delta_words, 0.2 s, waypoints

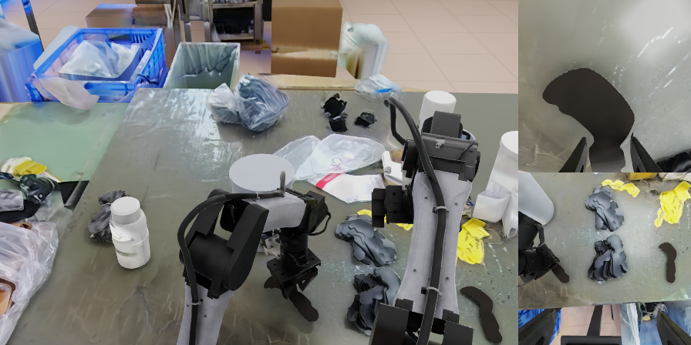R 259 548 591, 7 88 47, 99 -2 -11, 92. L 77 817 665, 4 100 -1, 85 -3 52, 38. Camera 856, 0 59 80, 100 0 0

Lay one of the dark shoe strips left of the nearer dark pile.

R right 0 L left 5 down 28 near 2 tipnear 2 tipleft 2 close 6
